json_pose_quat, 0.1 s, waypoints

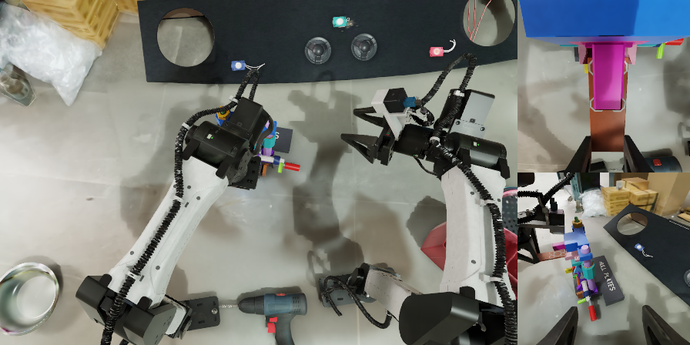R 329 -214 296, 57 74 -35, 79 -62 -1, 59. L 289 36 207, 16 -3 -99, -33 -94 -2, 29. Camera 87 17 829, 30 -5 -95, -15 -99 0
{"right": {"position": [0.329, -0.214, 0.296], "rotation": [0.254, -0.738, -0.358, -0.512], "gripper": 0.059}, "left": {"position": [0.289, 0.036, 0.207], "rotation": [0.002, 0.982, -0.168, 0.082], "gripper": 0.029}}

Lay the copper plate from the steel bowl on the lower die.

{"right": {"rotation": [0.256, -0.737, -0.359, -0.512], "gripper": 0.060}, "left": {"position": [0.294, 0.034, 0.205], "rotation": [0.011, 0.982, -0.166, 0.086], "gripper": 0.000}}
